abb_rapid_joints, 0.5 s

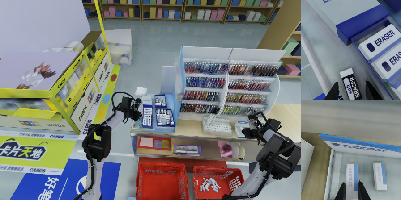R joints -42 123 84 -20 -24 -36, 427 -598 39, 63 0 -77, 1 -100 1, 16. L joints -13 134 105 -24 19 15, 562 123 55, 49 -45 -75, -59 -80 10, 35. Camera -62 42 892, 68 -1 -74, -1 -100 0
T_ROB_R: MoveAbsJ [-41.9,123.1,83.9,-19.9,-24.5,-35.5], vmax, fine, tool0;
T_ROB_R: g_MoveTo 16.1;
T_ROB_L: MoveAbsJ [-13.1,134.3,105.0,-23.5,19.4,14.7], vmax, fine, tool0;
T_ROB_L: g_MoveTo 35.4;

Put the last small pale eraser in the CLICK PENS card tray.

T_ROB_R: MoveAbsJ [-41.9,124.9,83.5,-18.2,-24.5,-35.5], vmax, fine, tool0;
T_ROB_R: g_MoveTo 0.8;
T_ROB_L: MoveAbsJ [-13.2,135.7,104.9,-22.8,19.2,14.7], vmax, fine, tool0;
T_ROB_L: g_MoveTo 34.1;
